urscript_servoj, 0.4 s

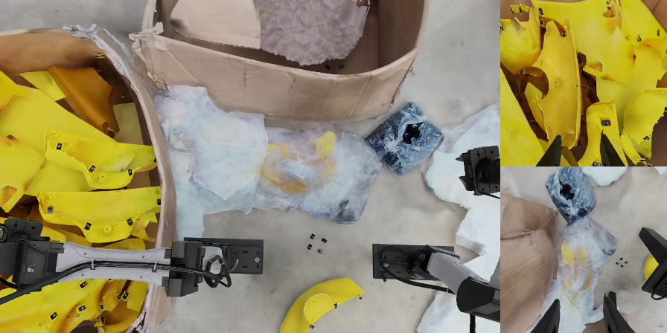R joints -14 75 80 -84 -8 65, 237 -297 527, 22 9 -97, -95 -20 -23, 39. L joints 88 98 112 -67 12 5, 46 689 619, 21 60 -77, 97 -22 10, 34. Camera 58 195 1504, 17 1 -99, 3 -100 0
servoj([-0.2427, 1.3173, 1.4049, -1.4737, -0.1340, 1.1316]) # right
rq_move(147) # right
servoj([1.5342, 1.7088, 1.9577, -1.1609, 0.2019, 0.0901]) # left
rq_move(161) # left

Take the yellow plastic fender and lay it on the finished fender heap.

halt
